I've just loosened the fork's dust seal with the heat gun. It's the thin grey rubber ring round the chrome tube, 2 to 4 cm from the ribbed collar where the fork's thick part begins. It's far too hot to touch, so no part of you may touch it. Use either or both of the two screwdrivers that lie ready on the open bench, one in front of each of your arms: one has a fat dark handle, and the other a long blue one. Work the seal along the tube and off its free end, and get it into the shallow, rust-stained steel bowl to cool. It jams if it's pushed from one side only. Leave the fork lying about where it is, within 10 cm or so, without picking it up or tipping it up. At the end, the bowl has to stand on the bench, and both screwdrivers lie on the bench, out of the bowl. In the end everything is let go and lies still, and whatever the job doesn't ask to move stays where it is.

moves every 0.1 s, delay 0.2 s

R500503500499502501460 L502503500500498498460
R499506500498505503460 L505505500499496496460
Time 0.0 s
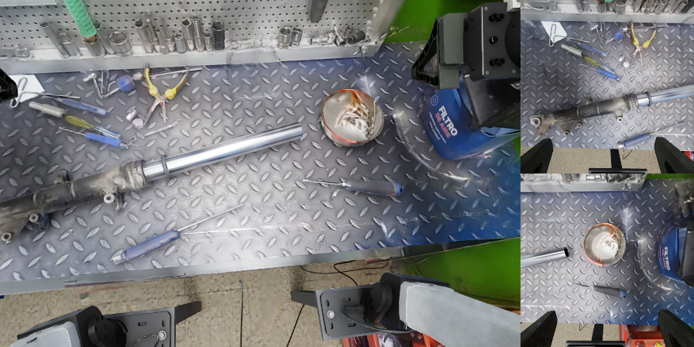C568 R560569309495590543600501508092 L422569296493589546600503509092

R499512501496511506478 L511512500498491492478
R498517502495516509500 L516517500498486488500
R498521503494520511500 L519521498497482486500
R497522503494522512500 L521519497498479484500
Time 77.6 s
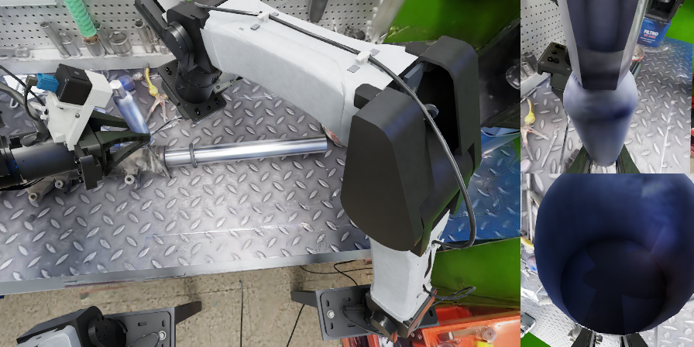C568 R469617327467593516558534426021 L460597303576540551557497418021

R516519503502501489490 L499501501
R513512503503500491490
R512509503503500492490
R512509503503500492490
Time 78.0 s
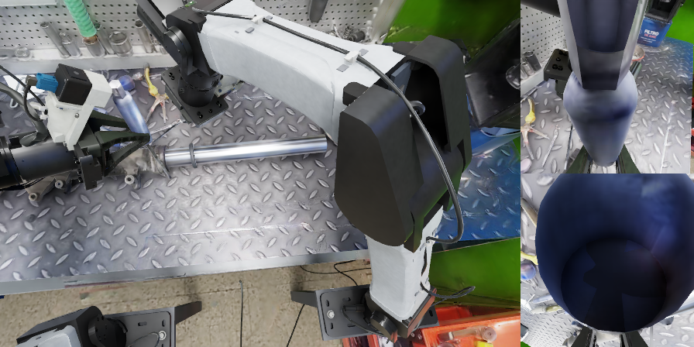C568 R470621326471594516558530425021 L460597303576540551557497418021

R512509503502500493490
R511509503502500494490
R510508503502500495490
R509508501501500495490
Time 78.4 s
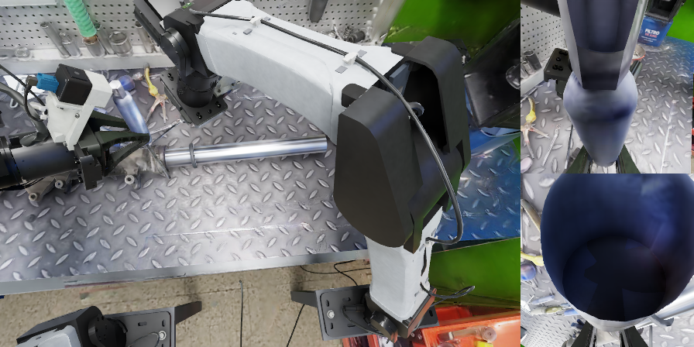C568 R470621327473595517559531425021 L460597303576540551557497418021

R509508501500500496490
R508507499499500497490
R507507499498500497490
R507507498498500497490
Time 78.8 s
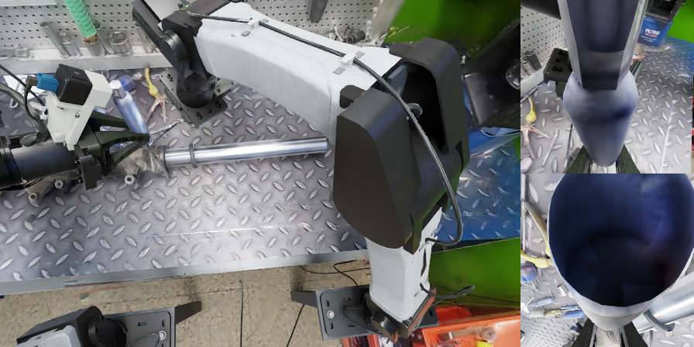C568 R471621327474595519560532426021 L460597303576540551557497418021

R507506499498500497490
R506506499498500497490
R506506499
R506506499
R506506499
R506505499
R506505499
R506506499
R505505499
R505505499
R505505499
R505505499
R505505499
R506503500
R506501501
R507496505
R507491508
R510486511
R513481514
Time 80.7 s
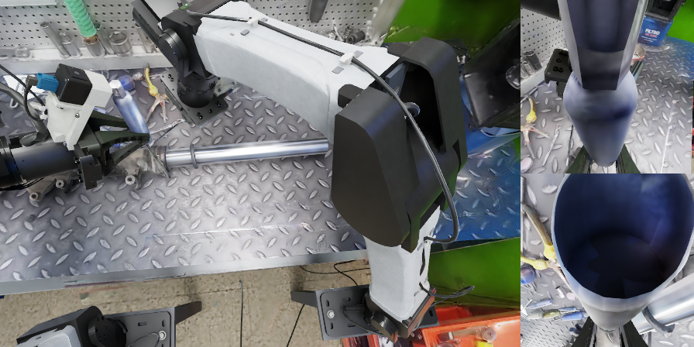C568 R471621327476595518560530426021 L460597303576540551557497418021

R515480517
R503475517502497507490
R485466521505493516490
R478459523507490519490
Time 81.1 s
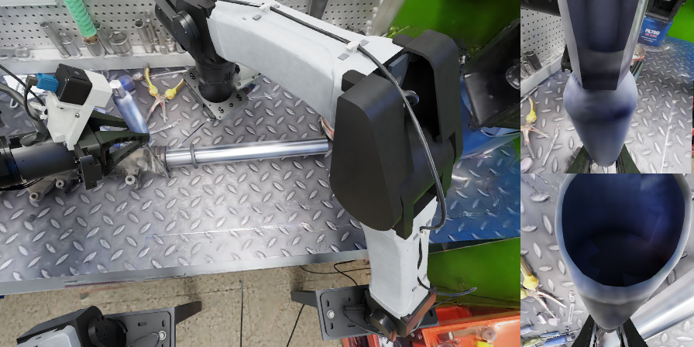C568 R485624330492599514564516425021 L460597303576540551557497418021

R470459524508484521490
R462460524509479523490
R456463522509475524490
R454464520509473525490
